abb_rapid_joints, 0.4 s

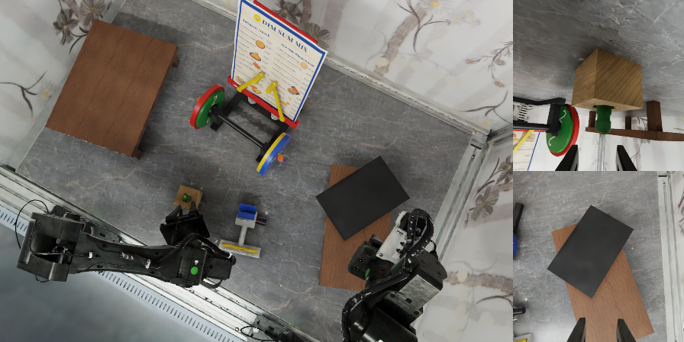R joints -9 71 84 -67 -5 -8, 301 -330 292, 57 1 -82, 2 -100 0, 25. L joints -74 110 73 -73 -41 56, 187 74 96, 57 43 -70, -65 76 -7, 31. Camera 203 -118 1022, 16 9 -98, 46 -89 -1
T_ROB_R: MoveAbsJ [-8.7,71.1,84.2,-66.8,-5.5,-7.8], vmax, fine, tool0;
T_ROB_R: g_MoveTo 25.3;
T_ROB_L: MoveAbsJ [-74.3,109.6,72.8,-73.0,-40.5,55.7], vmax, fine, tool0;
T_ROB_L: g_MoveTo 31.4;

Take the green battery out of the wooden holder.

T_ROB_R: g_MoveTo 25.7;
T_ROB_L: MoveAbsJ [-73.9,111.5,73.0,-75.1,-41.9,56.4], vmax, fine, tool0;
T_ROB_L: g_MoveTo 32.5;
